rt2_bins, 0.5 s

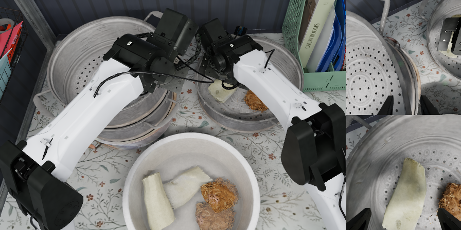R 532 -57 85, 50 -9 -86, -34 -94 -9, 92. L 433 101 222, 56 8 -82, -25 -93 -26, 38. Camera 3 1 793, 48 11 -87, 6 -99 -10

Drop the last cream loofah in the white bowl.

0 136 125 94 126 130 121 0 122 126 151 128 128 128 152
